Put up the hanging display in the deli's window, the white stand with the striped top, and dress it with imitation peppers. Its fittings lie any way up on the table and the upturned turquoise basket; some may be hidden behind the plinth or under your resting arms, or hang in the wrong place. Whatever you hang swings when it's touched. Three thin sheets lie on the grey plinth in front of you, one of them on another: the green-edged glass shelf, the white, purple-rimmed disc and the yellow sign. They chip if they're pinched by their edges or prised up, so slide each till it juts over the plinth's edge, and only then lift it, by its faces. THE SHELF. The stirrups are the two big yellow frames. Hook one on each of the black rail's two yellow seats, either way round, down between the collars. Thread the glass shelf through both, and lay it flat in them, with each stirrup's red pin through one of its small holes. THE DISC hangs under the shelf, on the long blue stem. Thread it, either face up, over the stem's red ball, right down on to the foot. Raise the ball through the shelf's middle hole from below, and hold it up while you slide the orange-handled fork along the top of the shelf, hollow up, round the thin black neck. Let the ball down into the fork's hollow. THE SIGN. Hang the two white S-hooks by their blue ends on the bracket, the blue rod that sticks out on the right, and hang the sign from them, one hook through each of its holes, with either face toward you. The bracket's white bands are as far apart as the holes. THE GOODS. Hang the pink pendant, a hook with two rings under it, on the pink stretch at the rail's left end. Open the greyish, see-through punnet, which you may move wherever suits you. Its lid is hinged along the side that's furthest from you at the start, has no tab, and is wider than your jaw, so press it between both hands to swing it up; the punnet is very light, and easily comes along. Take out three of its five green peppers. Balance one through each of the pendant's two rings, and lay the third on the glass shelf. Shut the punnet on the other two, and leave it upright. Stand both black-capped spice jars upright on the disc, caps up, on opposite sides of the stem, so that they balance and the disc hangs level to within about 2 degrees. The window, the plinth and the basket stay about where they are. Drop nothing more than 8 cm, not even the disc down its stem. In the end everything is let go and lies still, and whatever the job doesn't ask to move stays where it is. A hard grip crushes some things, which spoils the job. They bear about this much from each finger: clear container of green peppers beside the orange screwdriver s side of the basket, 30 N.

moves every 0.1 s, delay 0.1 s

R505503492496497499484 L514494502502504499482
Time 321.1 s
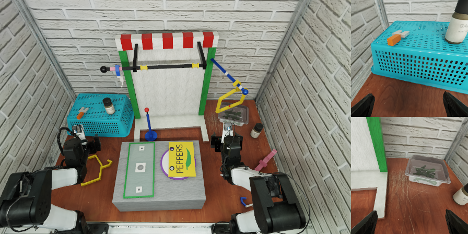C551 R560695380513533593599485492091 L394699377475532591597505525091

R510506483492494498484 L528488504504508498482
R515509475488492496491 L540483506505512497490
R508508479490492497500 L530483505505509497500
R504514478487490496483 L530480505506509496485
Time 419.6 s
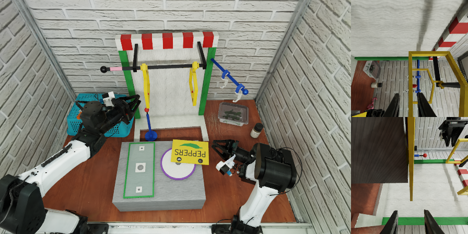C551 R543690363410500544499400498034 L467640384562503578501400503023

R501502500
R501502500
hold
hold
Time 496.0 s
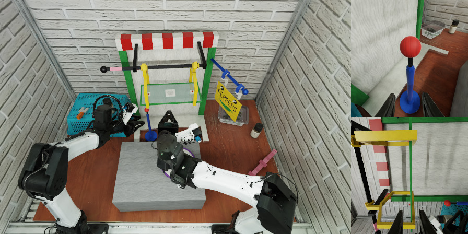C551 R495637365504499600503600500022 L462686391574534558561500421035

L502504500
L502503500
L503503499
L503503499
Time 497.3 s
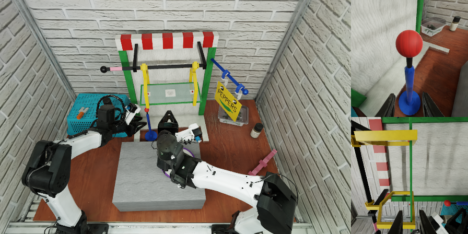C551 R495637365504499600503600500022 L465689392574536556560500420035

L510501509
L506498507
L506496507502499498500
L506497507
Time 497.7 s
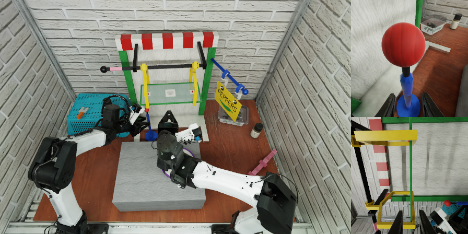C551 R495637365504499600503600500022 L468691394574537556560500420035

L507498508
L508499507
L507499506
L505497505
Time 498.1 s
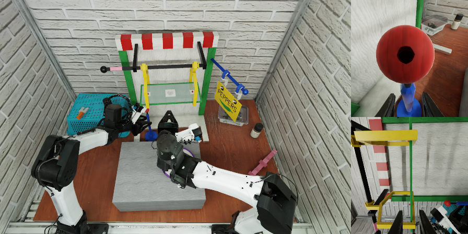C551 R495637365504499600503600500022 L470692396574537556560500420035

L503496504
L501495503
L501495503
L501496502
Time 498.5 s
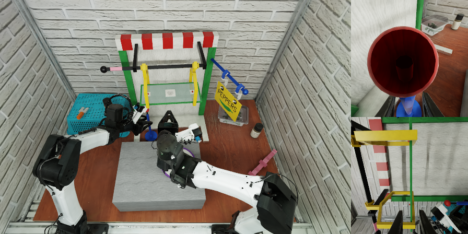C551 R495637365504499600503600500022 L470692396574537556560500420035

L501496502
L501498501
hold
hold
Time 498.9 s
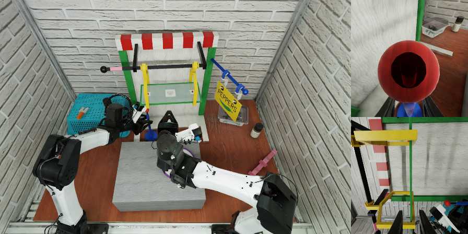C551 R495637365504500600503600500022 L470691397574535557561500420035

hold
L500501500500500501464
L500501500500500501464
L499501499500500501485
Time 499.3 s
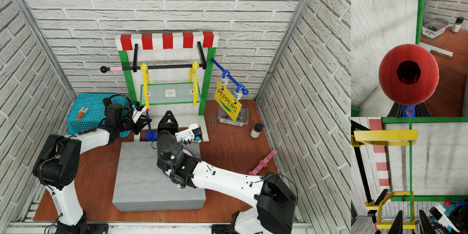C551 R495637365504500600503600500022 L471691397574535557561500421014

L499501499500500501488
L499501499500500501488
L499501499500500501488
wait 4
L499492500
L499484499
L494475498
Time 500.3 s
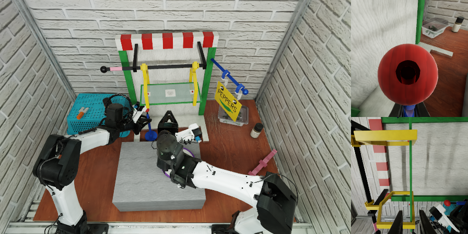C551 R495637365504500600503600500022 L471691397574535557561501420013

L488466495
L475464491502501498490
L466463489504502497490
L459466489505503496490
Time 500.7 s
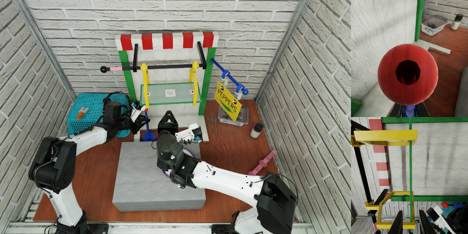C551 R495637365504500600503600500022 L467687395573539556561500421012

L458477483503503495490
L462488477501505493490
L463494474500505492490
L464493472501505493490
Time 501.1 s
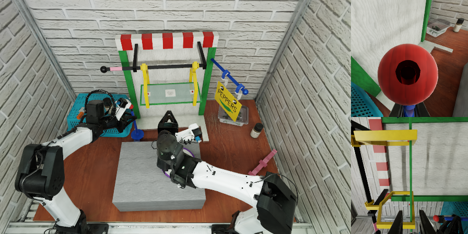C551 R495637365504500600503600500022 L452683393573536558563499422013

L465491470503504494490
L468488469504504495490
L468490470504503497490
L467494472504502499490
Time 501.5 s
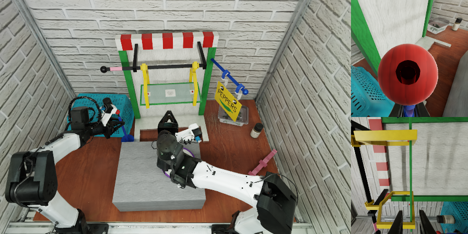C551 R495637365504500600503600500022 L437684386572535560565497424012

L466498473503501501490
L468498470502500501490
L470496467502499500490
L475494465502500499490
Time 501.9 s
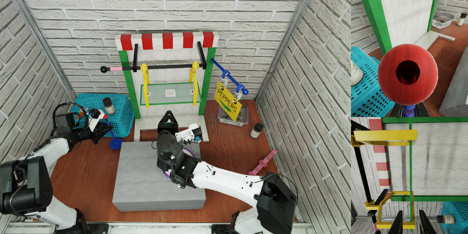C551 R495637365504500600503600500022 L426686381568537563568500427013

L484493471502501498490
L490496474502502497490
L493499476501502496490
L494500476501501496490
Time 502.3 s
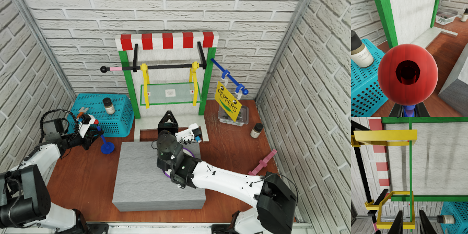C551 R495637365504500600503600500022 L417686374565538566571502430013

L495497480502501496490
L497495482502502496490
L499494485503502495490
L499494485502502495490
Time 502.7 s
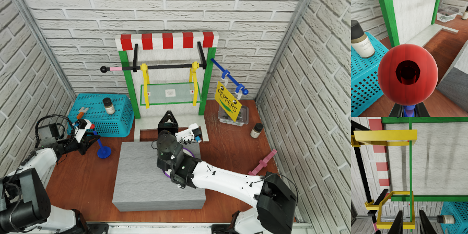C551 R495637365504500600503600500022 L414688371563539567572502431013

L500495485502502495490
L499493486502502495490
L501494487502502495490
L503493488502502495490
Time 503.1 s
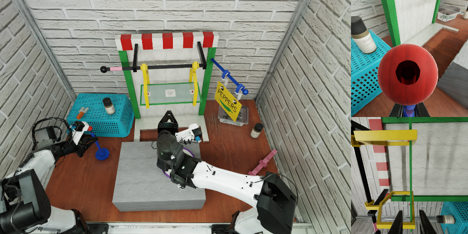C551 R495637365504500600503600500022 L412689368562539568573502432013

L505493490502502495490
L505492491502502495490
L505492492503502495490
L505492493502502495490
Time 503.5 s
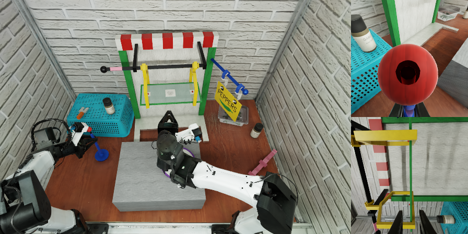C551 R495637365504500600503600500022 L412689368562539568574502432013

L505492493502503495490
L504491496503502496490
L503494497502502497490
L502497498
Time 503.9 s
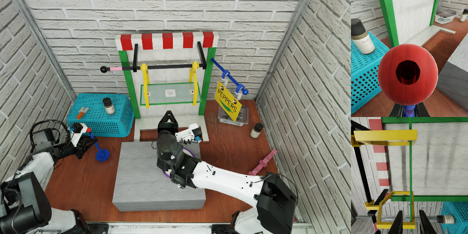C551 R495637365504500600503600500022 L413687366564535568572501431012

hold
hold
hold
hold
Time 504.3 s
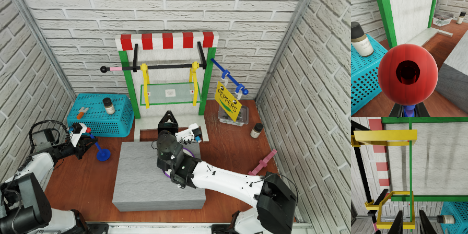C551 R495637365504500600503600500022 L413686366565534568572501430012

L499506500
L498511500
L498513500499499500490
L498513500
L498511501
L498510502
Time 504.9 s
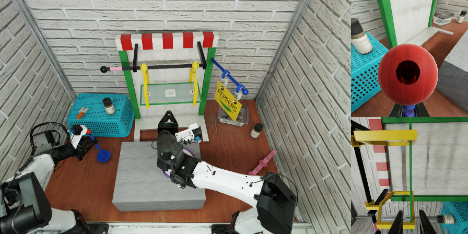C551 R495637365504500600503600500022 L413689365565534568572501431013

L498508502
L499507502
L499507501499500500516
L499507501499500500516
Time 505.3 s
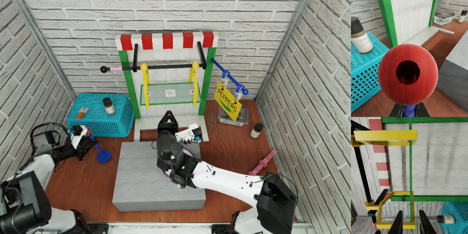C551 R495637365504500600503600500022 L413689366565534568572501431014

L499507501498500500514
L499507500
L500505500
L500503499
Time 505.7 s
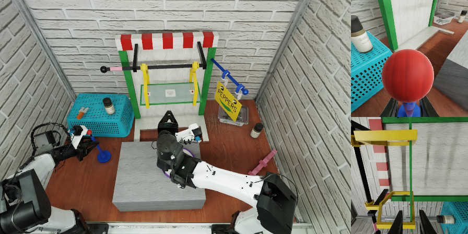C551 R495637365504500600503600500022 L413690366565534568572500431027

L498502497
L495500496
L494499494
L494497493
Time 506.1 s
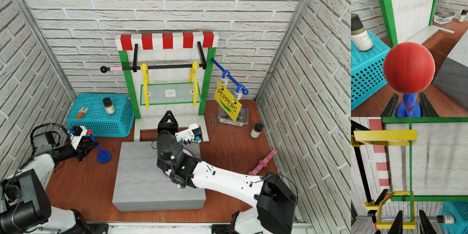C551 R495637365504500600503600500022 L411691365564535568573500431027

L495494493
L495491494
L494487493
L493484493503502500500
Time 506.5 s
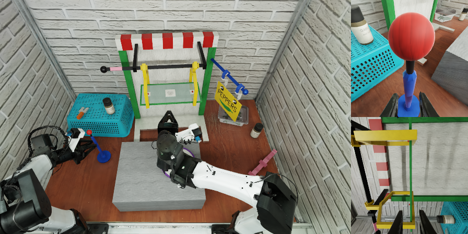C551 R495637365504500600503600500022 L410692363564536568573498432027

L494484493503502500500
L495485493503502500500
L497485493503502500500
L496485494503502500500
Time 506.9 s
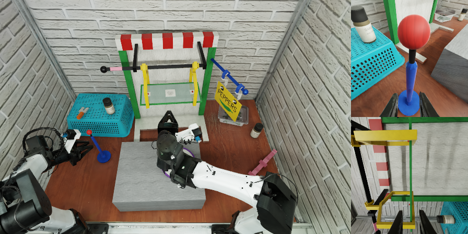C551 R495637365504500600503600500022 L407691360564536568573498432027

L496484494503502501500
L497484495503502501500
L499486496
L501488498
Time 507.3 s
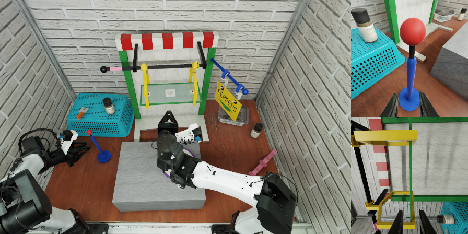C551 R495637365504500600503600500022 L405690359564536568573499432027

L501489499
L501488500
L501488501
L501488501
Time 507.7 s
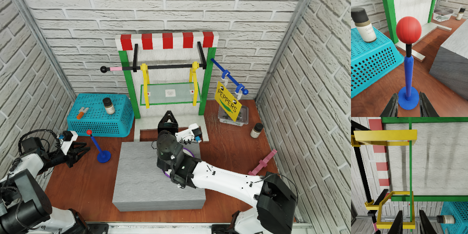C551 R495637365504500600503600500022 L405689358565536567572498431027

L500489501
L501492500
L501496500
hold
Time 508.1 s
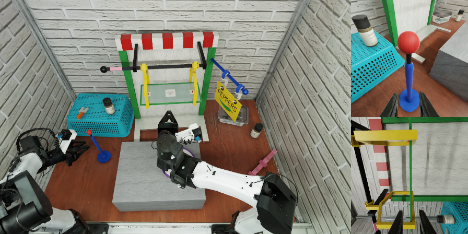C551 R495637365504500600503600500022 L405687358565535568572500431027

hold
hold
R501502498499495494514 L500502501507501503510
R502504496498490488514 L499503502514503506510
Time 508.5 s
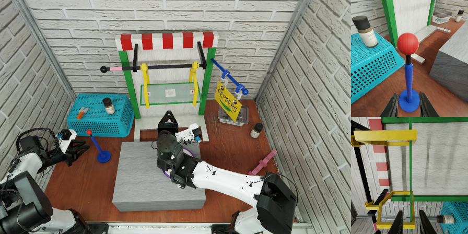C551 R495638365504500600503600500025 L405686358565534568572501431030

R504506494497486483519 L500505502520504508508
R506501492498483481512 L500506502523505510500
R506500492499482480506 L499505502526506511500
R503504492499481478500 L498502503528506513500
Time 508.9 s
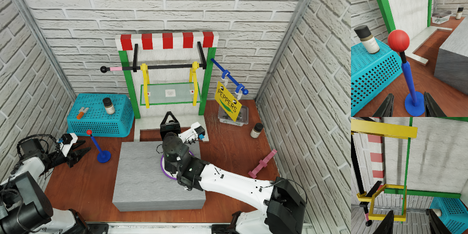C551 R497640363490503599519598499046 L406688359566526571568519429039

R501508492498480476500 L498502502528506513500
R500509491498480476500 L500504501528506513500
R500510490498479476500 L500506499527506513500
R501510488499479477500 L500507498527506513500
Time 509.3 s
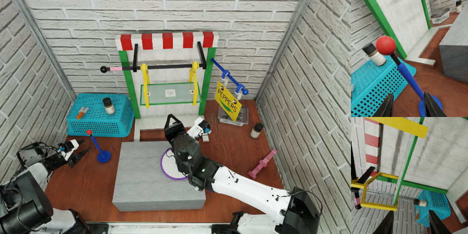C551 R498642361476509597537593500046 L405687359567516572562542433039

R501512488499479476500 L501507496527506514500
R501512487499479476500 L502506494527506514500
R501512486499479477500 L505505492527506515500
R502513485500478477500 L506505490526507515500
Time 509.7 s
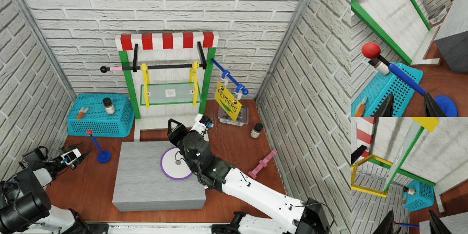C551 R499646358462518591555583507046 L406688358570506571552563443039

R503511485500478478500 L510504490526507516500
R503510484500478478500 L511504490525507516500
R502510483500478479500 L515506491524507516500
R502507483501477479500 L518506493524508517500
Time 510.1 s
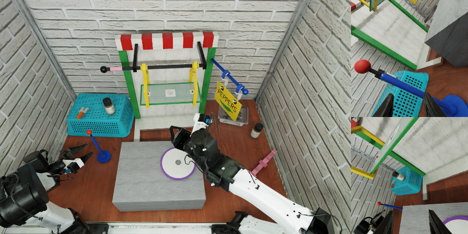C551 R500653355451532581570570515046 L408689355575499566539582457039

R504501483502477481500 L521505497524508517500
R505499483503477481500 L524505499523509517500
R505499483503477482500 L524506502523508516500
R505501482503476482500 L523506503523508515500
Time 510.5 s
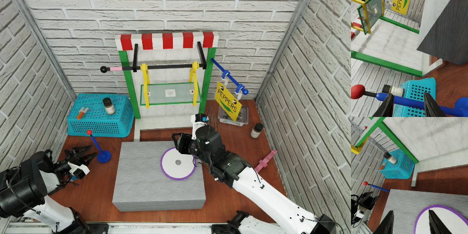C551 R503658351444545570579554528046 L414688355582497557521595475039

R506503483503476482500 L523507505522508514500
R506505483503476482500 L523506506523508513500
R506506483502476482500 L515503505517504510500
R507508484501476481500 L507502505512501506500
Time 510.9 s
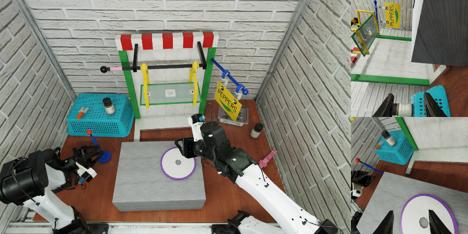C551 R505662347441557557581540544046 L422690355588497547507600493039

R508509484501476482500 L501501503506498503500
R510509484501476482500 L500503503502498501500
R511510484501476482500 L501503503
R511510484501476482500 L500504503499497499500
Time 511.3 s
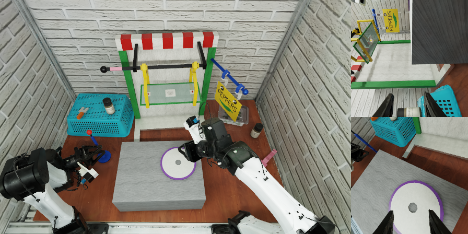C551 R509667343443569544576525559046 L423689355589497545502600503039

R512511485501476483500 L500504503498497499500
R513512485501476483500 L500503502498497499500
R514512486500476483500 L501502501
R514511486500476484500 L501502500
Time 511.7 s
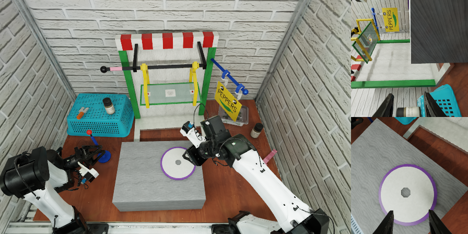C551 R513672339449580531566513574046 L423690356589497546502600503039

R515512488500477484500
R516514488500478484500
R517516490500479484500
R516516492500481485500
